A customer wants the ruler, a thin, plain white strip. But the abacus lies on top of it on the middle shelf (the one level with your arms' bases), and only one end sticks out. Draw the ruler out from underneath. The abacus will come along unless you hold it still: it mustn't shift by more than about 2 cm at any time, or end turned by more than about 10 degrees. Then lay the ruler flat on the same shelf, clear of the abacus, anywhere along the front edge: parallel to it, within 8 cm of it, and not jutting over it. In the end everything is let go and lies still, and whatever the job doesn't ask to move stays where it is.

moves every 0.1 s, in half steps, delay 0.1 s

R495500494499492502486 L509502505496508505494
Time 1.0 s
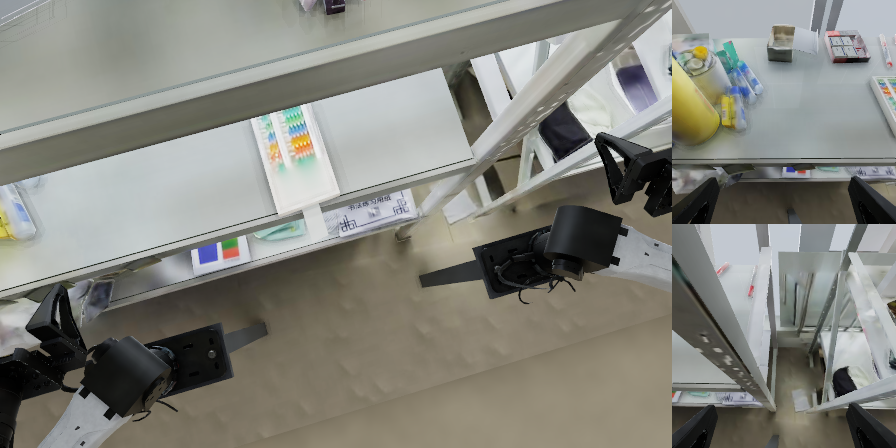C580 R587616294476554580596500529095 L417617247478555580596500527095

R491500489497486503486 L520504510493516510494
R483502480496476505479 L535508517487528517491
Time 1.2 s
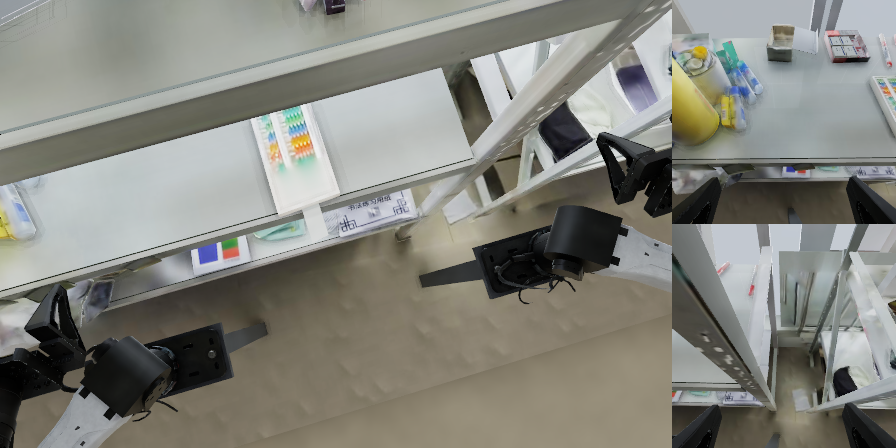C580 R587617293475555580595500530085 L418618247478555581597500526091

R479502473496468507486 L545512522482536524494
R473502467493462508479 L554516527481542528491
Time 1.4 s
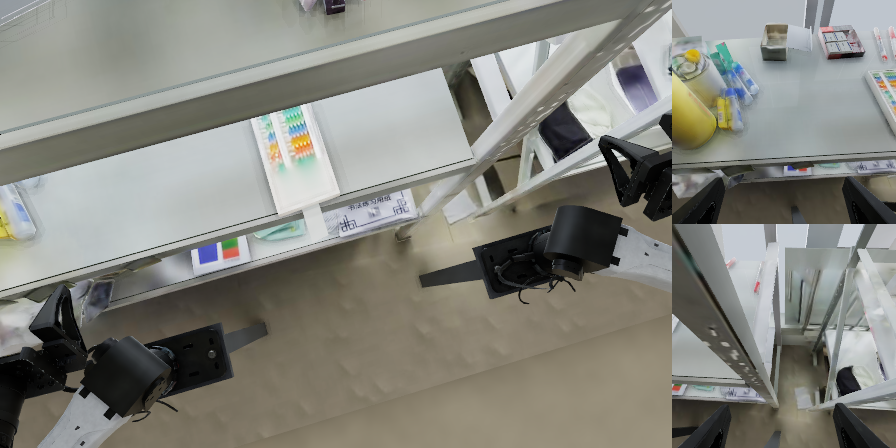C580 R586617292471556578594501534072 L420618248481557580598504521085

R465502464493458508486 L559516526481548530494
R459504462492456506479 L561514527481550530491
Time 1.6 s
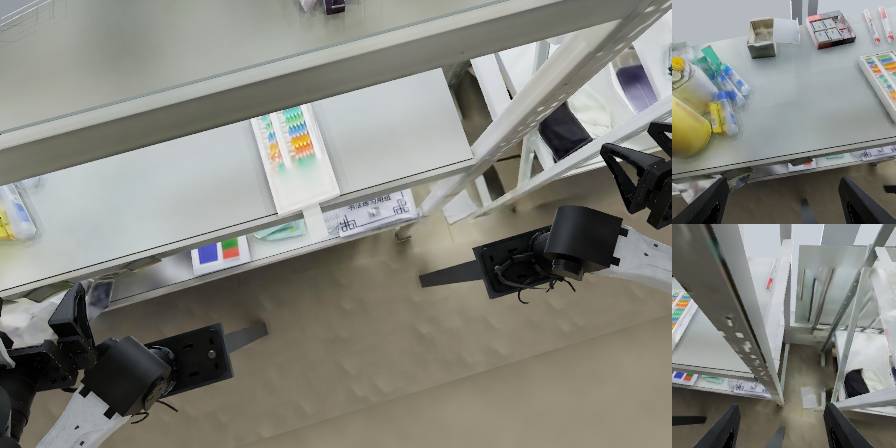C580 R584618290464557574591504542059 L423619249485560579599511510079

R457504462492456506486 L559514526482550530494
R452504460491456508478 L559516526482550530491
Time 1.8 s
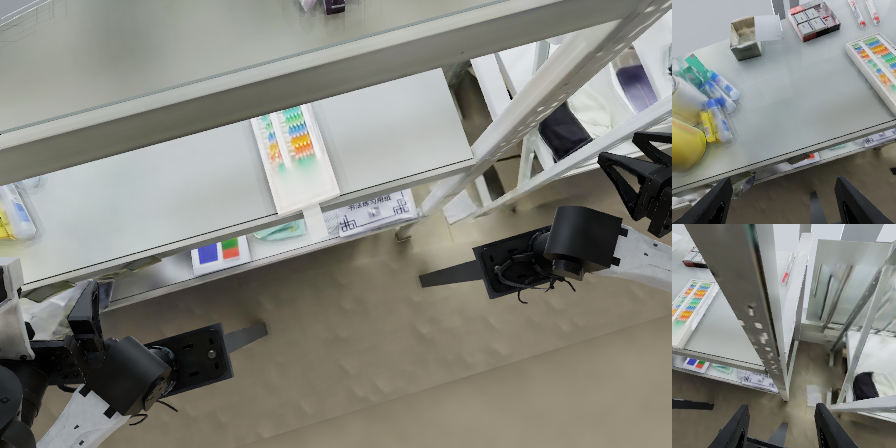C580 R582619287457558569586506550045 L427620251490563577598518498074

R447502461491456508485 L559516524483550528494
R441504461489456507479 L559514524486550527491
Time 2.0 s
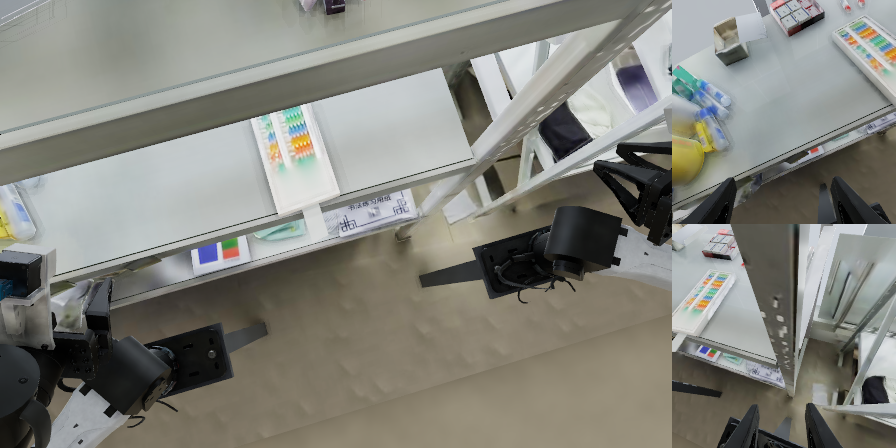C580 R579619285450560562581508558031 L431621253493566575596525486068

R435506459490454505486 L558516524486550527494
R426506461488454505479 L556518523486550527491
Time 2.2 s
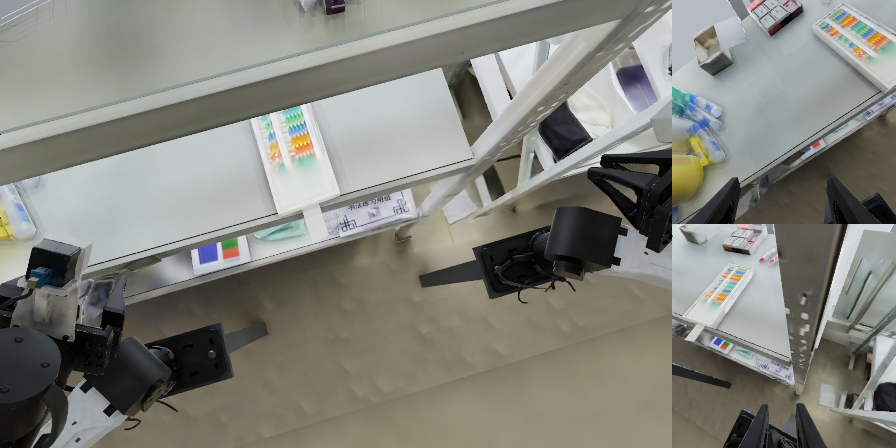C580 R575620282443561555575511566018 L435622255498569572591531473063

R420506461489456503486 L556518523486550527494
R406504465487458502500 L560518523486554525500
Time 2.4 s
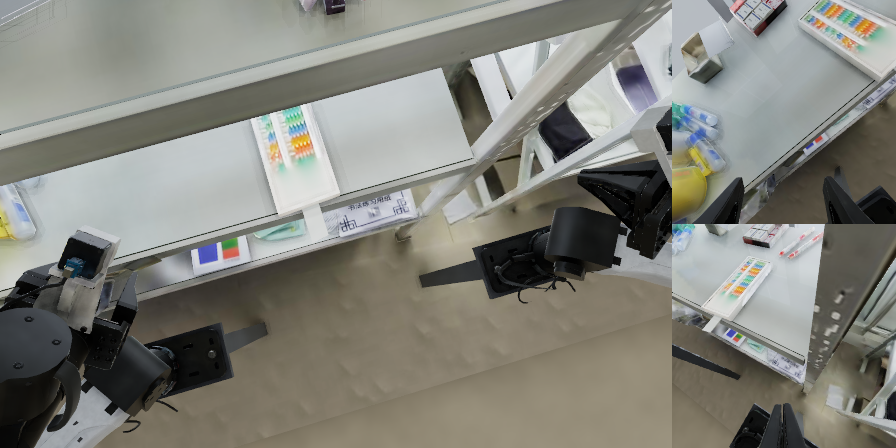C580 R571621279437562547568513572002 L438623256500572569586535464057

R399504469487460500500 L560518523489554524500
R417498477491468503500 L545512516493542517500
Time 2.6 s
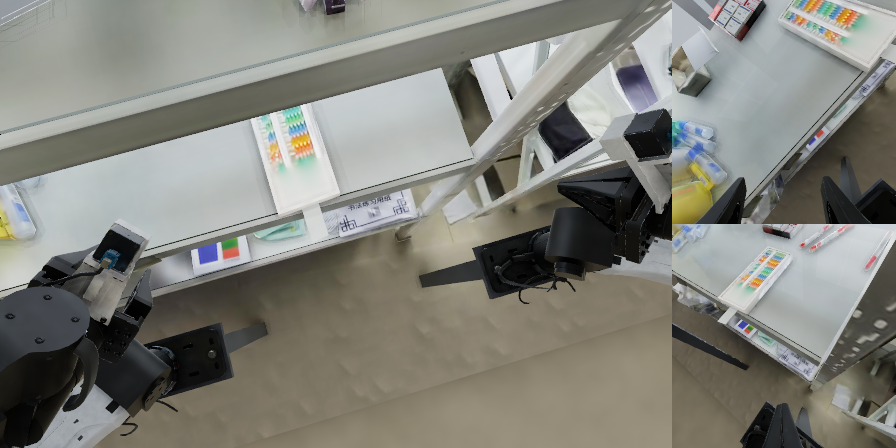C580 R563623277434566537560516579000 L443625258504576565576540449056

R415496484494472505500 L541512515493540517500
R411496492496476505500 L543514515493540517500
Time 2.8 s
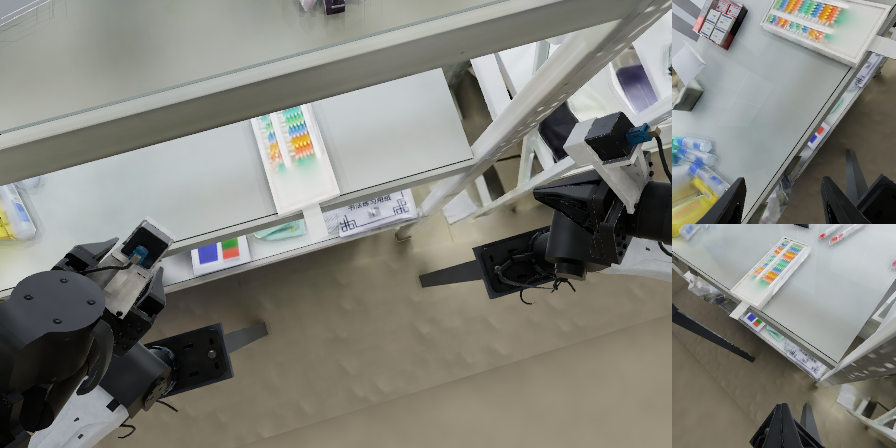C580 R559624276433567531555517582000 L445626259506577563571541443056

R420498496496482505500 L538514512493536515500
R413502505497486503500 L542516513493538515500
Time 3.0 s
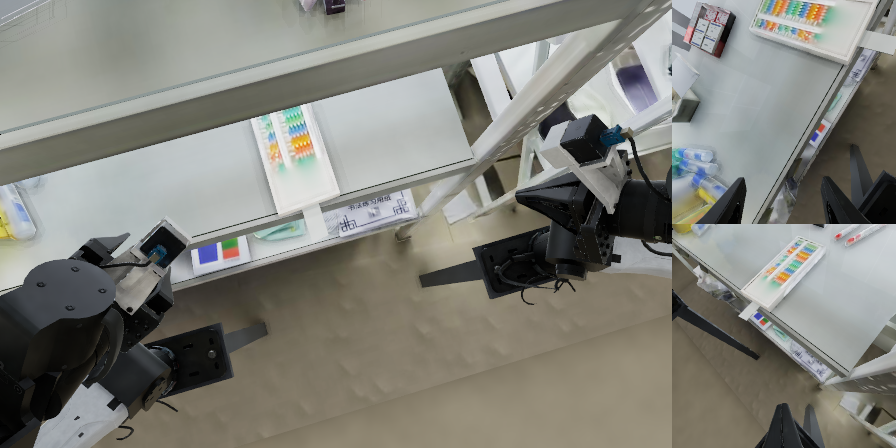C580 R553624275433569527552518584000 L448627260507579561565543437056

R408502507500484506500 L542518513493540517500
R417500506500484506500 L538516512492536514500
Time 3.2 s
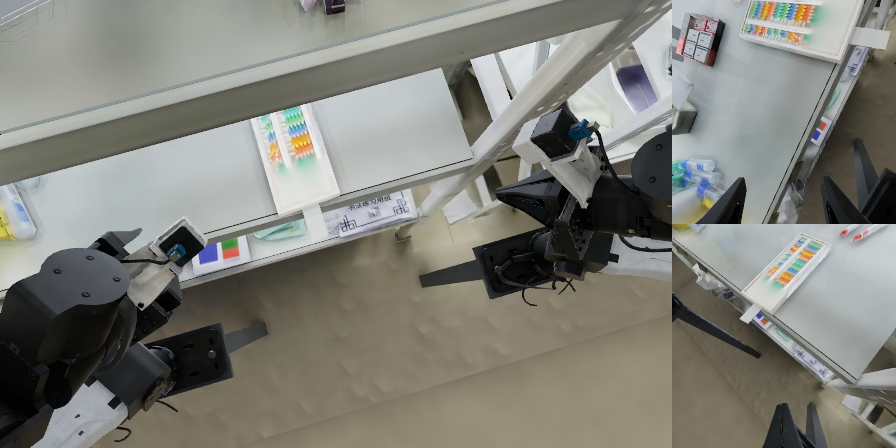C580 R548625276433570525551518584000 L450628261509580559558544431056

R416504514503488505500 L541520510492538514500
R414504522505492506500 L541518510492540514500
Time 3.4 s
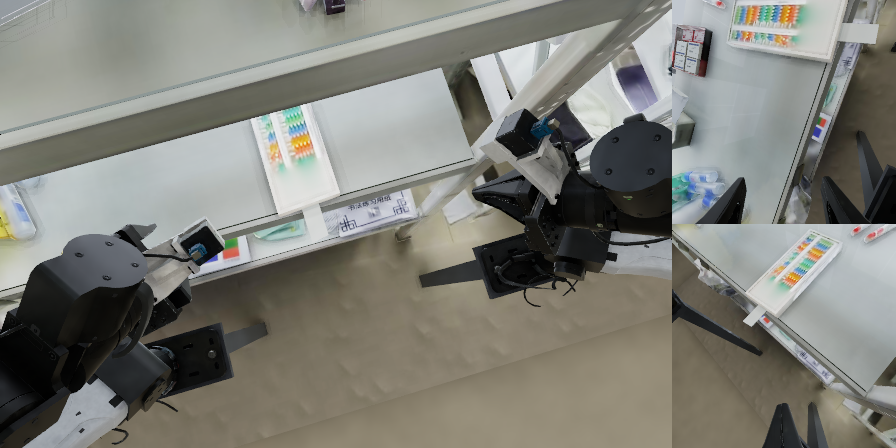C580 R542627277434572523549518585000 L452629263509583555549544425056

R424504523506494506500 L537514509495536511500
R424510531506496506500 L539516508494538513500
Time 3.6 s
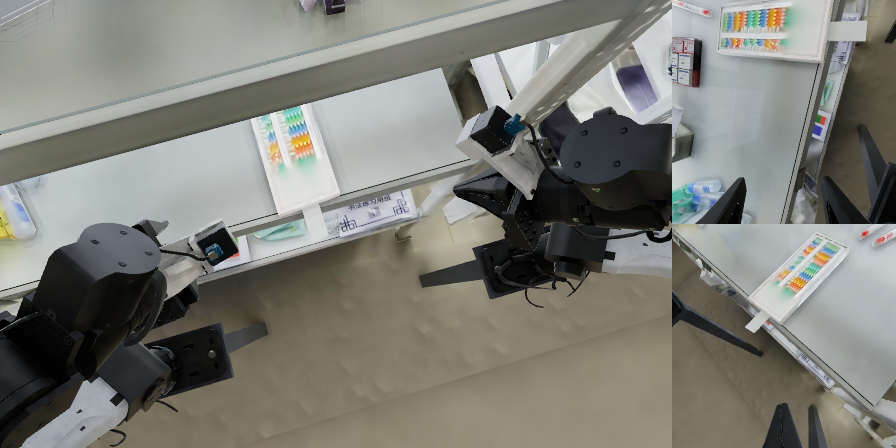C580 R535629279435573521548517586000 L455631264510585551539544419056

R423510539508498507500 L543516509494542513500
R433508536508500507500 L538514507495536511500
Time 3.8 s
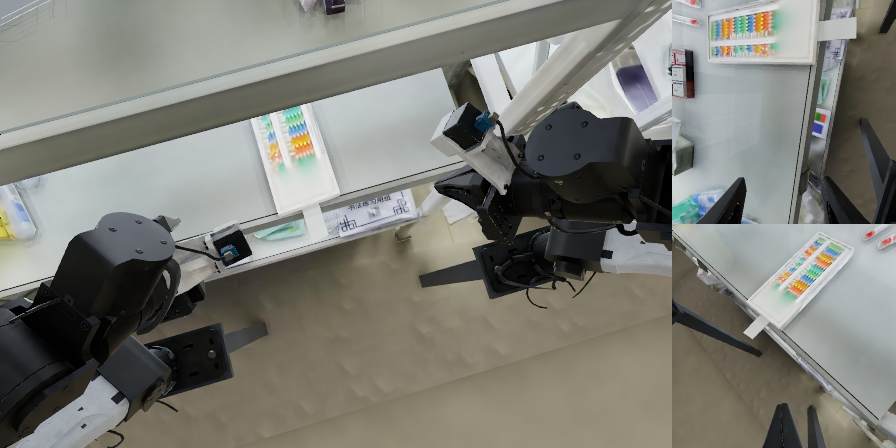C580 R532630281435573522548517586000 L457632264511586550533544416056

R430514539511500505500 L539516508494538513500
R430514545512502508500 L542514507494540513500
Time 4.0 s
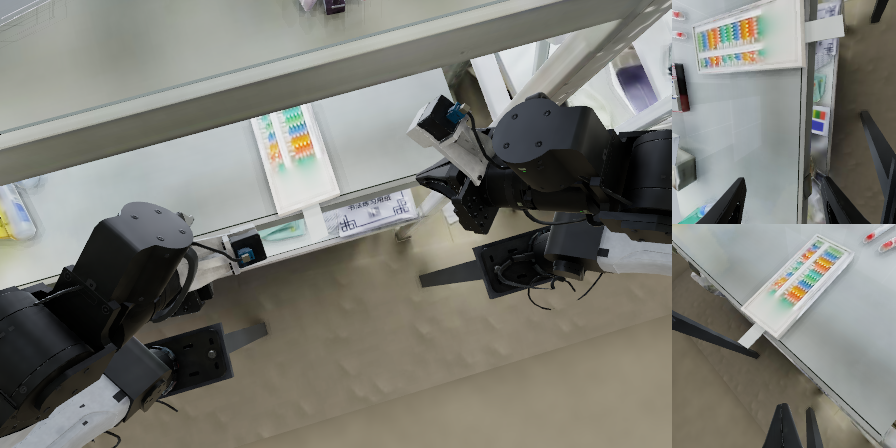C580 R527633283437574523549516586000 L460634265511588546524543413056

R439510542512502508500 L538510505495536509500
R440514553513504506500 L539510508495538509500
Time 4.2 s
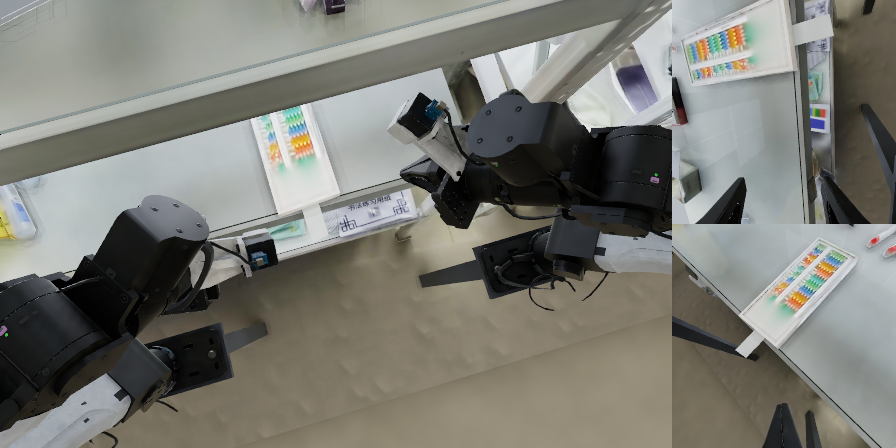C580 R522635286437574524549515586000 L462636265511590543514541410056

R439518557515506507500 L543508509495542509500
R446512553515506507500 L539504508496538507500
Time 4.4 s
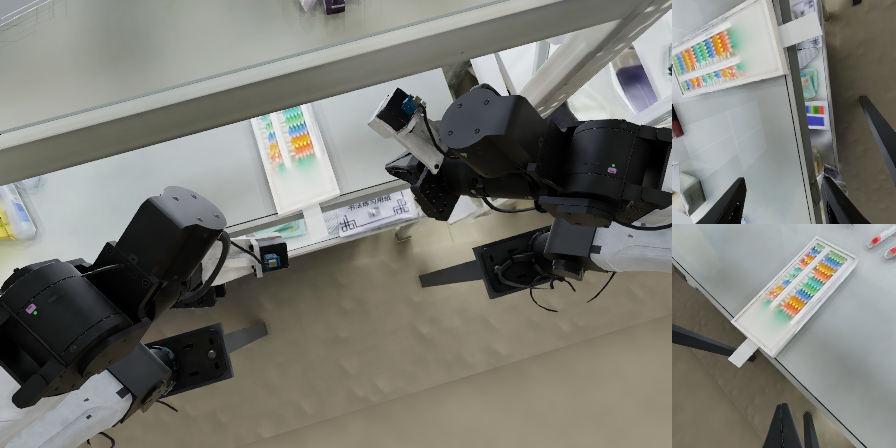C580 R518638289439575525551513585000 L464639266511591539506539408056

R445516556515506507500 L544506507496540507500
R445516563517506507500 L544508505495542509500
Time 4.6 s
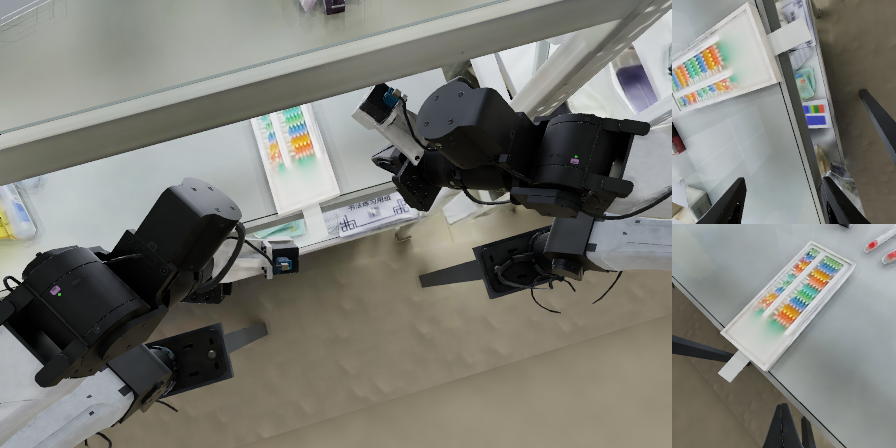C580 R515641293440575527552511584000 L466640267511593536496537407056

R453514559515506505500 L541506504496538507500
R450516562517506505500 L541510504495538509500
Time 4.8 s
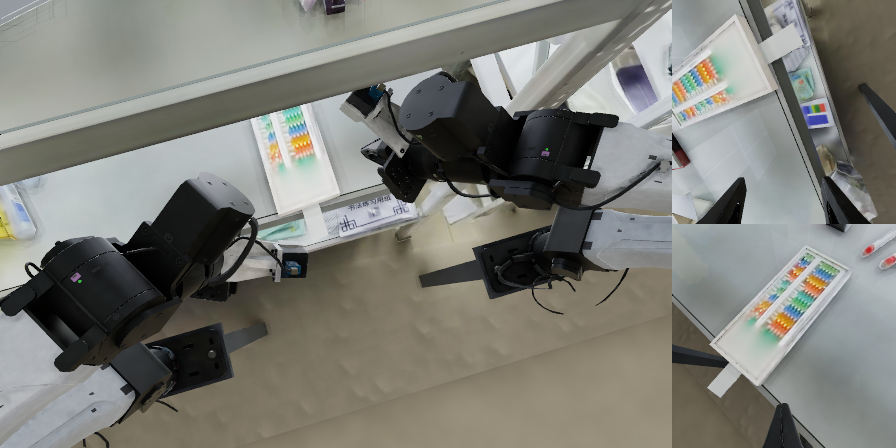C580 R511645298442575530555509583000 L470642268510594533484534407056

R446512567519506508500 L541512504495540509500
R450506562516506509500 L539510503496536507500
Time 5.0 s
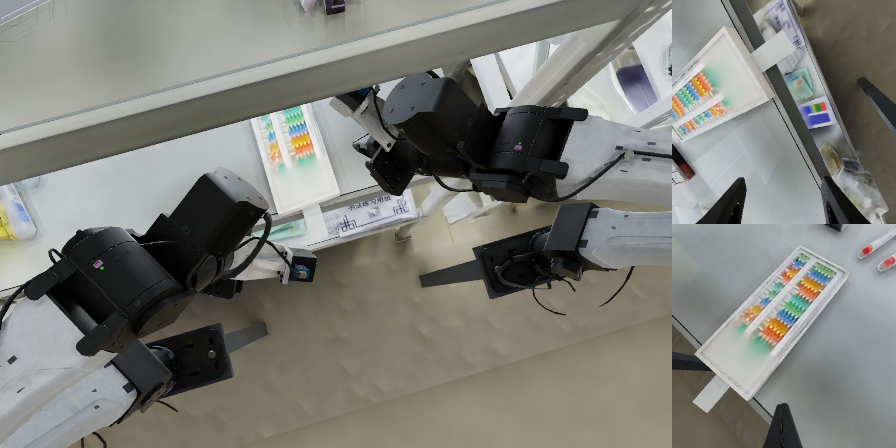C580 R509647300442575532556507583000 L471643268510594531478533408056

R448504568518506510500 L539512503494540506500
R440498574519504512500 L541514502493542508500
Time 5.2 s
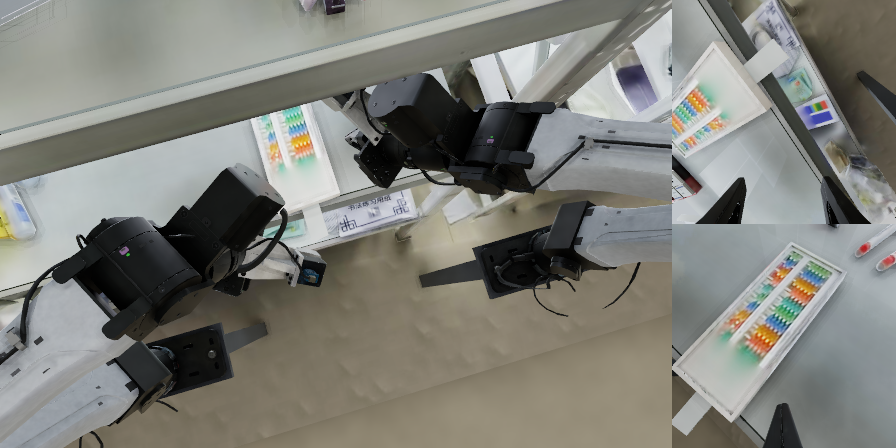C580 R507652304444576534557506582000 L473645268509595529469530410056

R444494568517504512500 L539510502494538506500
R443500570517504512500 L540514500493540508500
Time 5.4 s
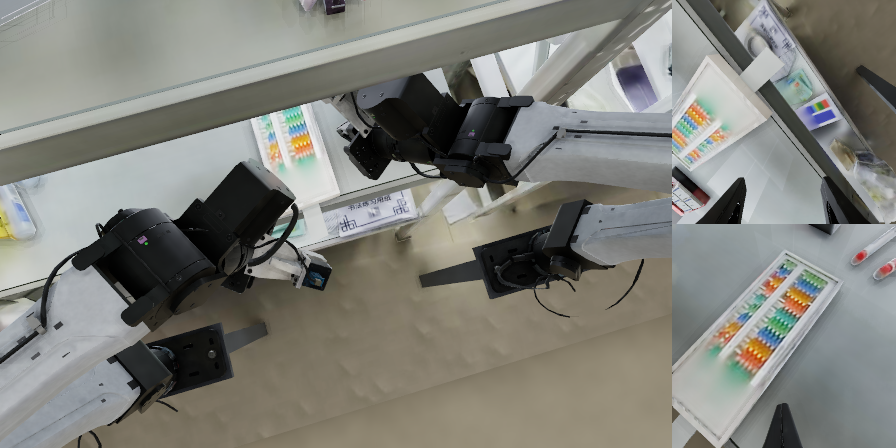C580 R503654309444575536559504581000 L476647269509596527460528413056

R440500572517502512500 L540516500493542510500
R447498565515502511500 L535514500491538508500
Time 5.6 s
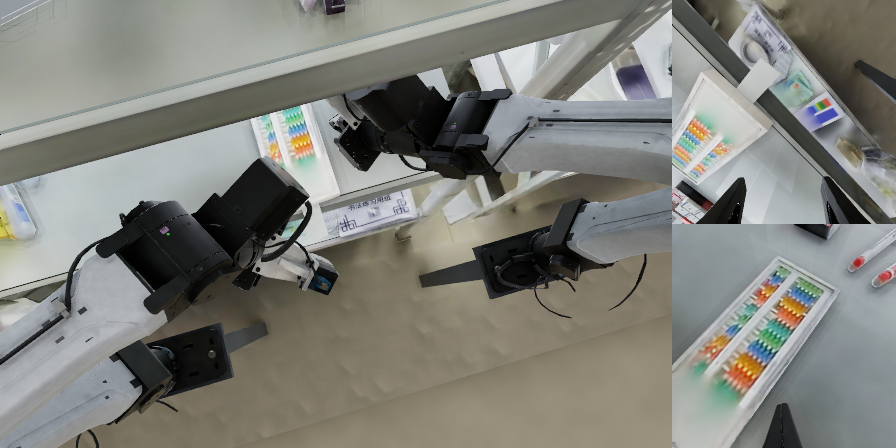C580 R500656313444574538559503580000 L478649270508597524452525416056

R453494557515500511500 L538520499491542510500
R459488546513498512500 L540524500490546512500
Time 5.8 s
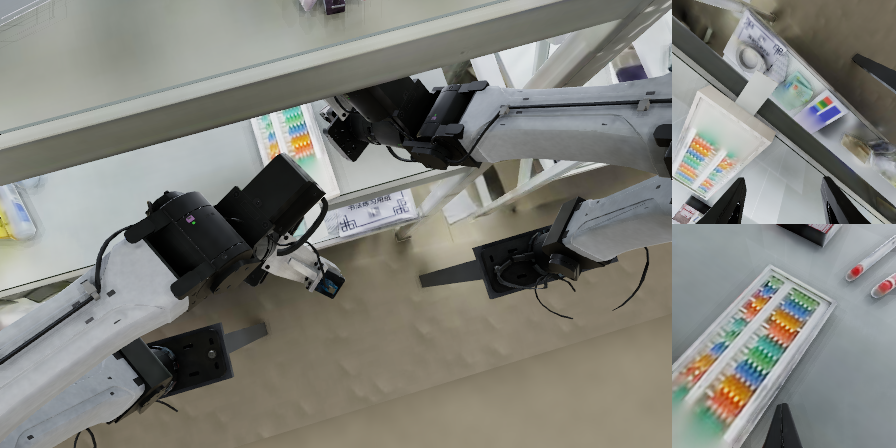C580 R497659317444573540560502580000 L481651270507597522444522420056

R464484535512498510500 L546530499490552514500
R473482525510498509500 L548534500487554515500
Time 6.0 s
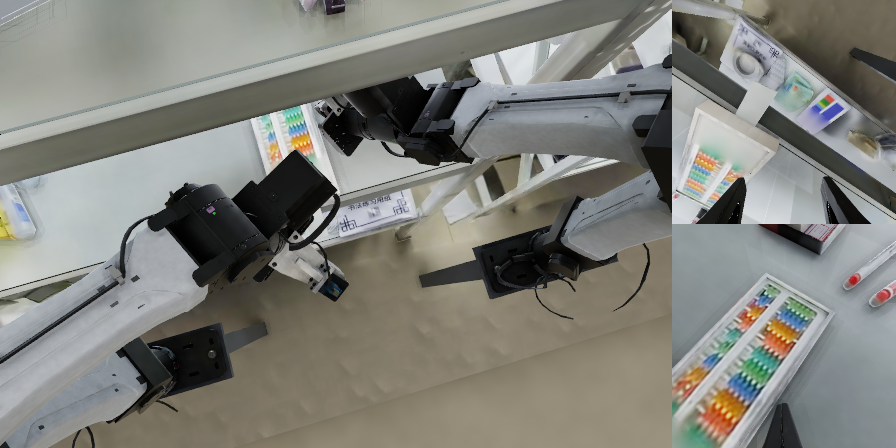C580 R496659320443571542560501580000 L484653271505598519435518426056

R481482515508498507500 L546534501487556515500
R484482512506498506500 L543532503488554513500
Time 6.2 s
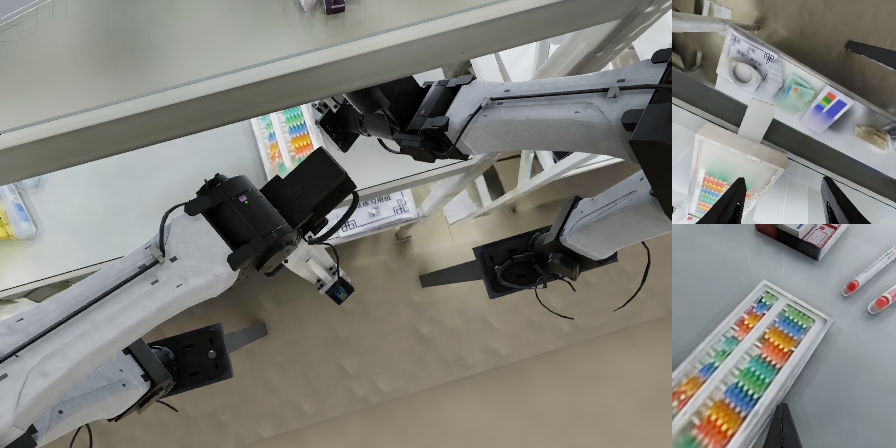C580 R494659321443570543560501580000 L487656272503599516426513434056

R486484510505498506500 L530522499489542509500
R486486510505498506500 L523518494489538507500
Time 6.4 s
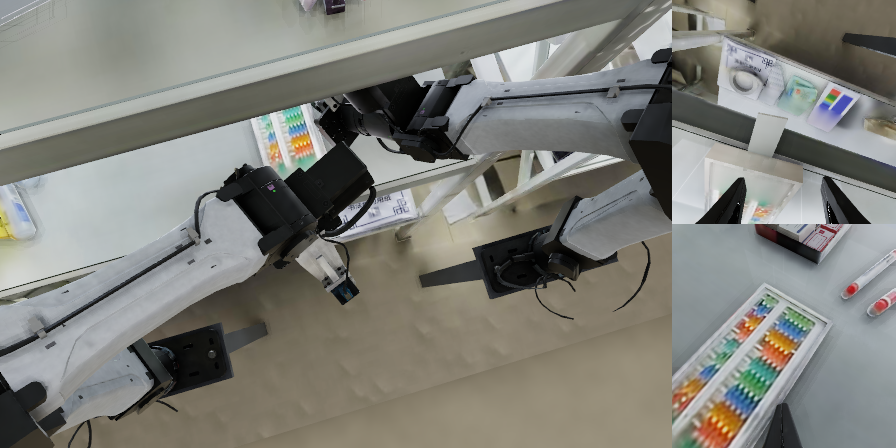C580 R494658321442569543560501580000 L491660273501599514417509445056

R489488509505498504500 L521514494489534507500
R492492506 L521516494489532507500
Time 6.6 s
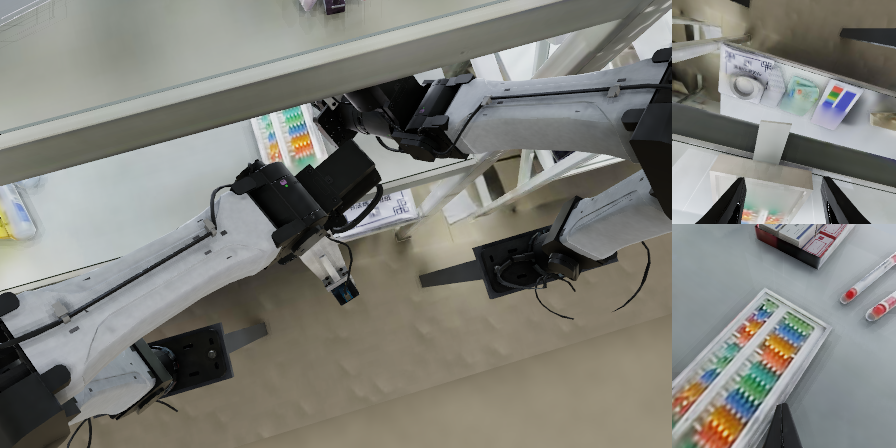C580 R493657322441568544560501580000 L492660274501599514414507450056

R495498503 L519516493488528507500
L511514491488522507500
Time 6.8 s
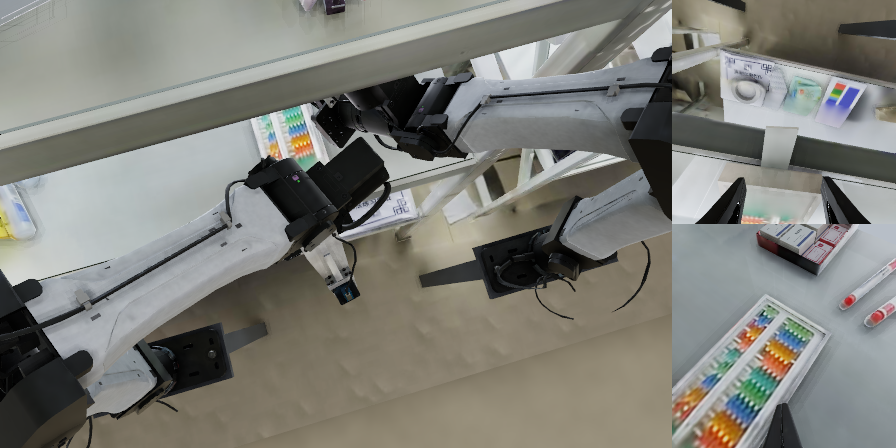C580 R493657322441567544560500580000 L494662275500599513411505456056

L511512491490520505500
L509512490489520507500
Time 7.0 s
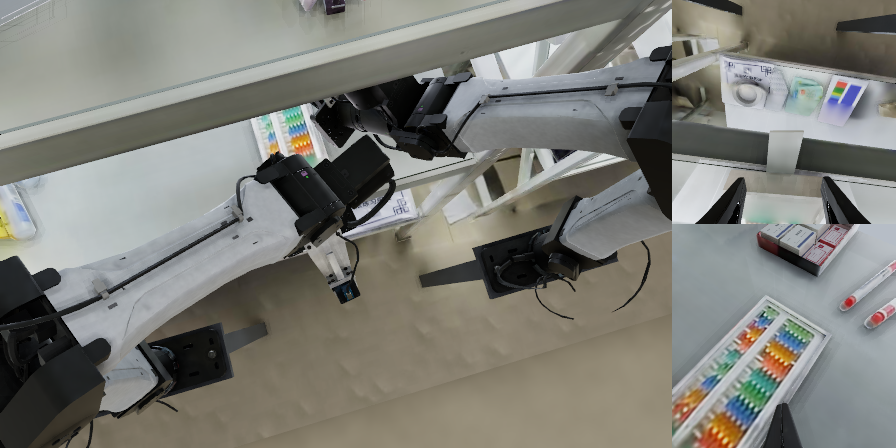C580 R492657322441567544560500580000 L495663275499599512409504460056

L509514490488520507500
L507512490490518505500
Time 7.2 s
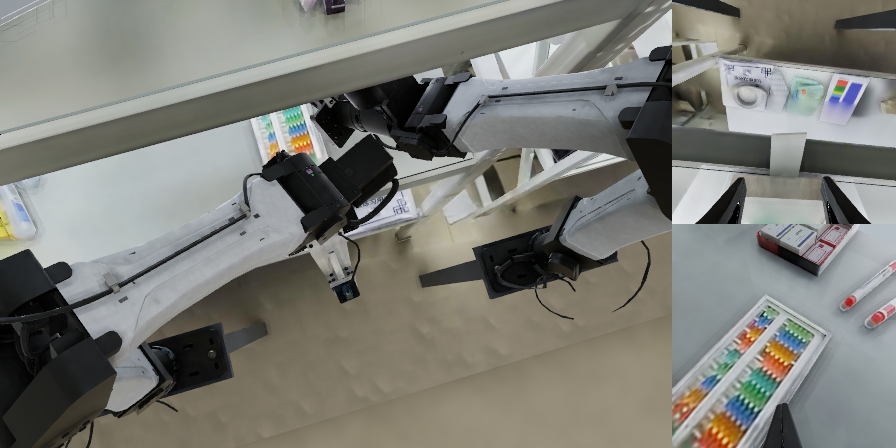C580 R492657322441567544560500580000 L496664276499599511407503463056

L502508486490514505500
L499504483491508503500
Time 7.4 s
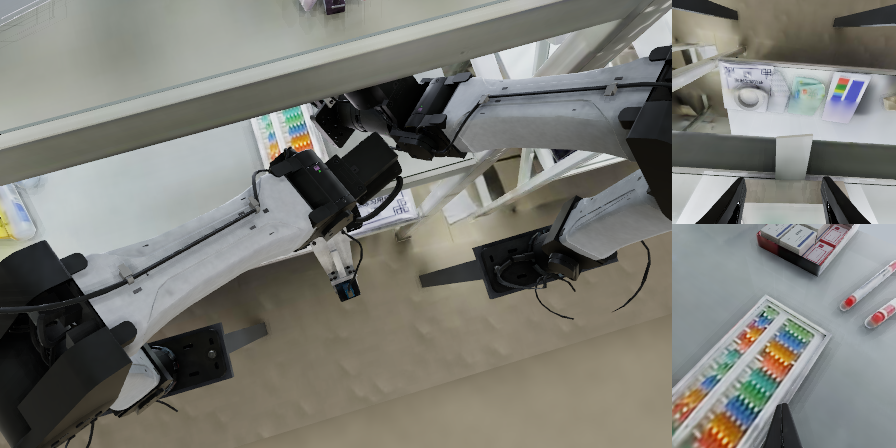C580 R492657322441567544560500580000 L496665276498599511406502466056

L499502483491506503500
L498502485491506503500
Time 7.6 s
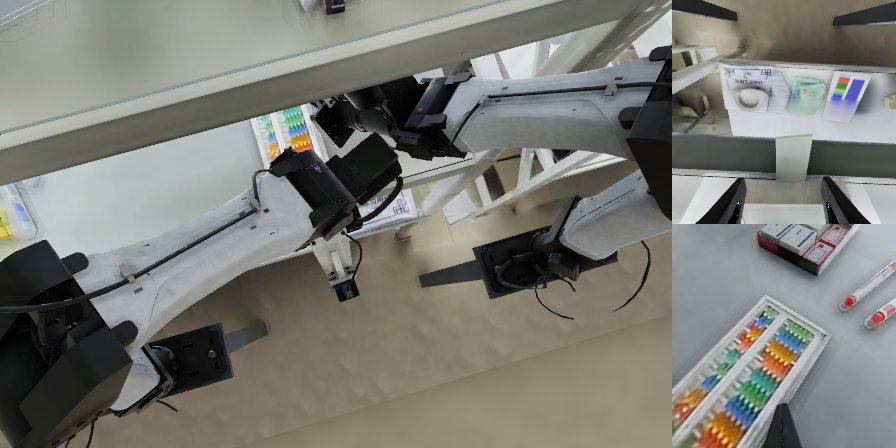C580 R492657322441567544560500580000 L496665276498599511406502467056

L498502485491506503500
L496502484491504503500
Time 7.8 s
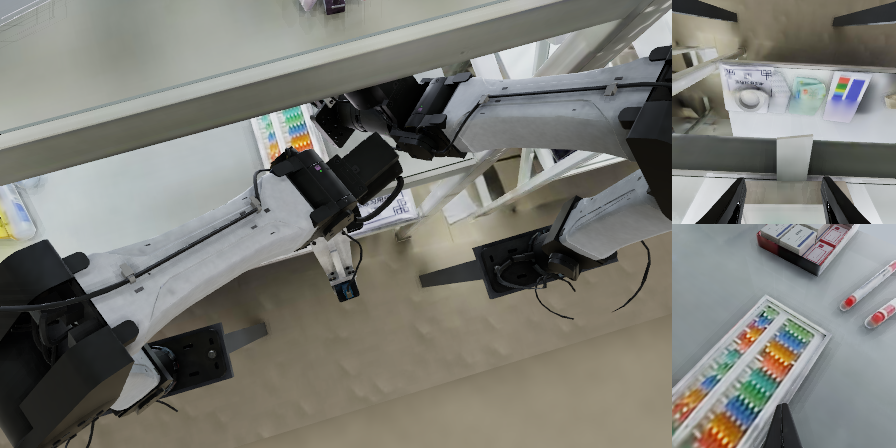C580 R492657322441567544560500580000 L497665276498599510405501468056

L494502486493502504500
L495502490
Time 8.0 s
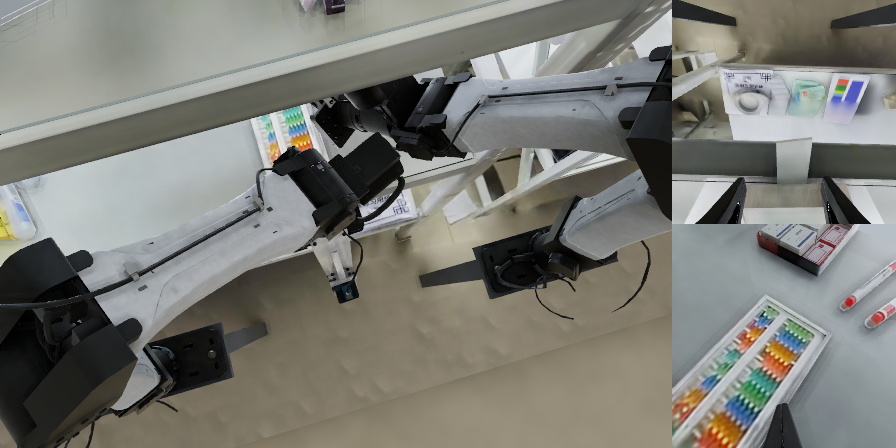C580 R492657322441567544560500580000 L497665275498600508405500469056

L497500495
hold
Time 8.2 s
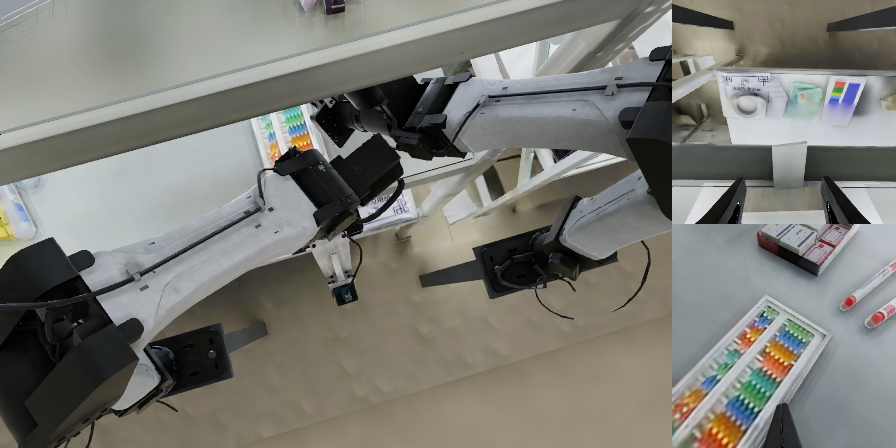C580 R492657322441567544560500580000 L496665274497600507405499470056

hold
hold
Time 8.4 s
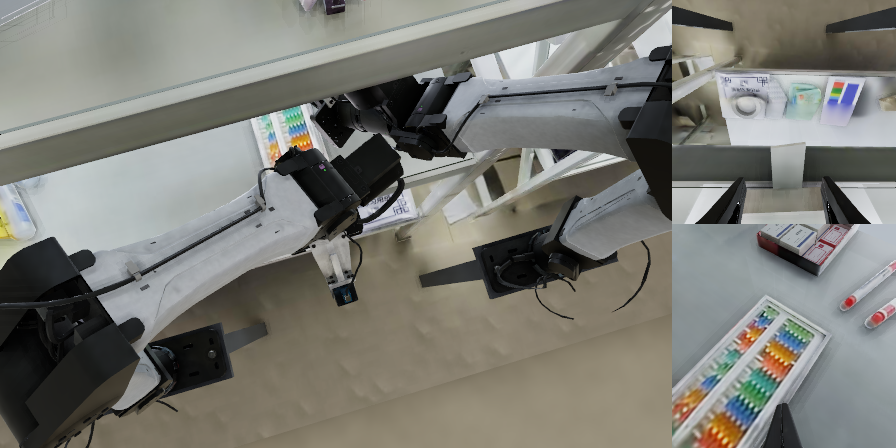C580 R492657322441567544560500580000 L496665274497600506405499470056

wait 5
R492514498 L494508506512498502500
R487530496499500504500 L490516514522498505500
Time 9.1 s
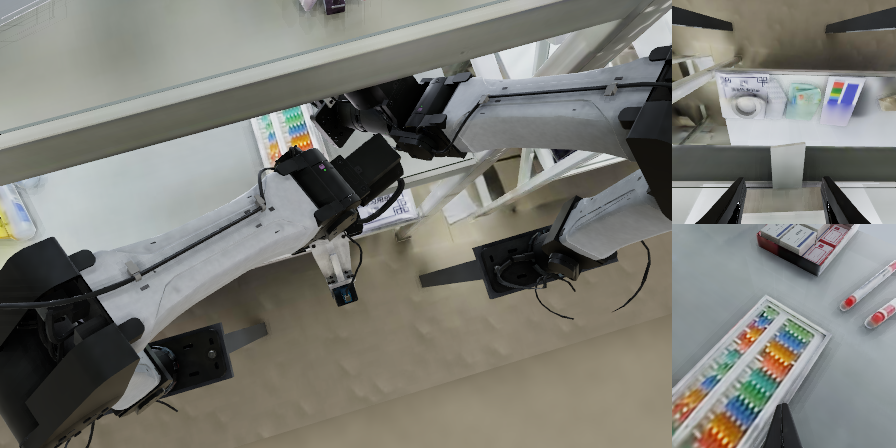C580 R492657322441567544560500580000 L496665274497600506405499470056

R486538498 L488524513520496504500
R492538498 L488524513516496503500
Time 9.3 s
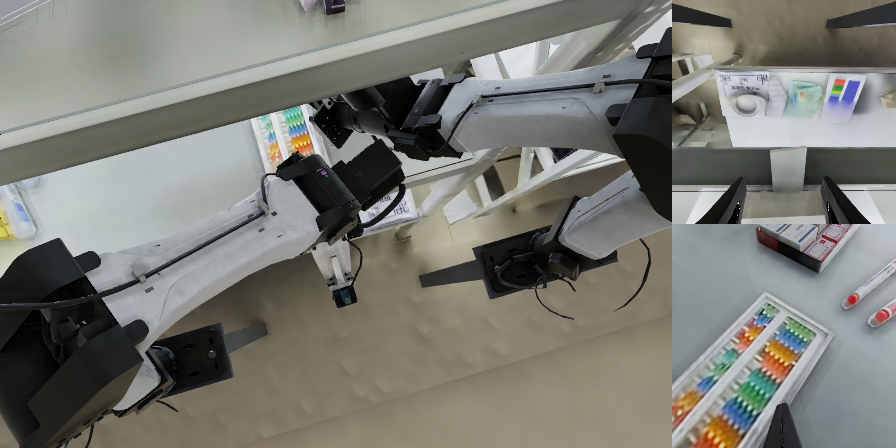C580 R492660323441568544560500580000 L496667274495599509404498471056

R497532495 L495520515513494498500
R500532492 L496520513511494499500
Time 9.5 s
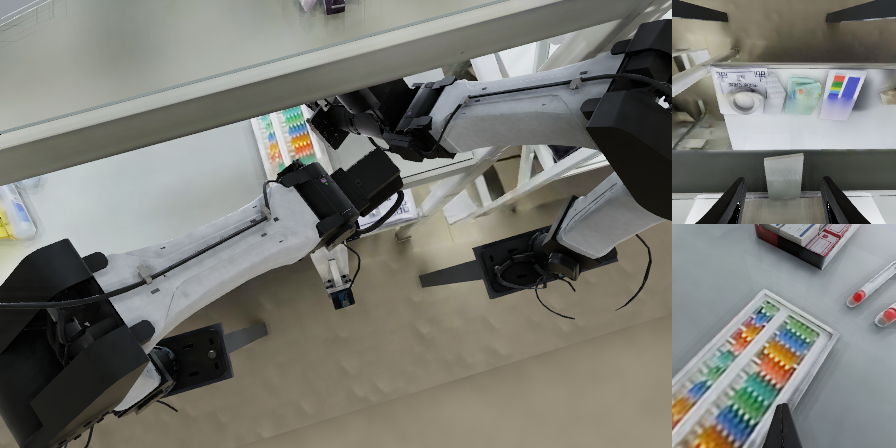C580 R491662323441567544560500580000 L495668274495599512404498471056

R507532490498500499500 L495522509508496500500
R517530486495502494500 L494522506506496500500
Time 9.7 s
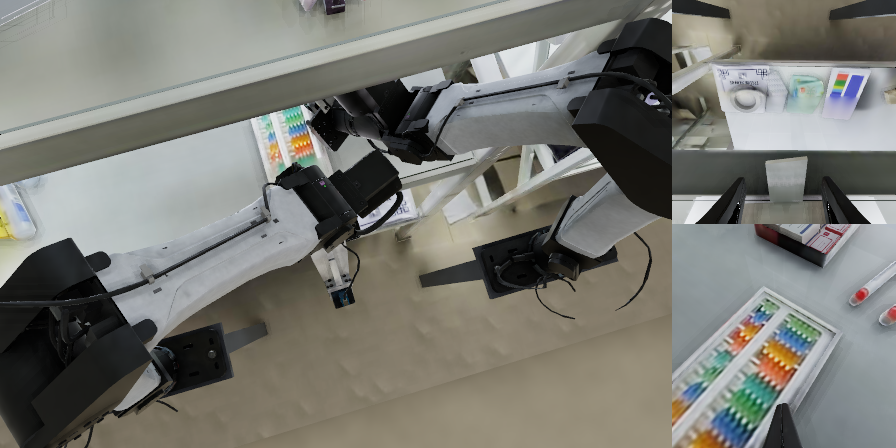C580 R491664323440567544560500580000 L496669275496599513404500470056

R524534482493502489500 L493522504504496501500
R527538481491502487500 L491518503
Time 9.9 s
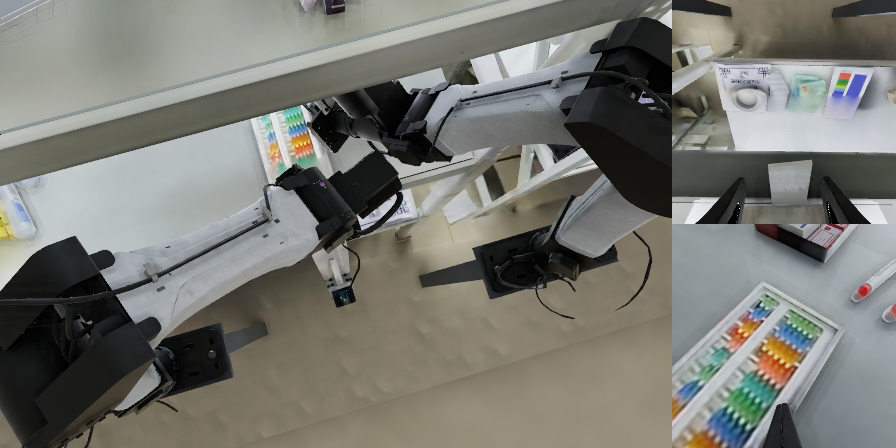C580 R491665323440567544560500580000 L496671275496599514404500470056

R532546478491502487500 L493514504503496503500
R534550477490502484500 L491512503
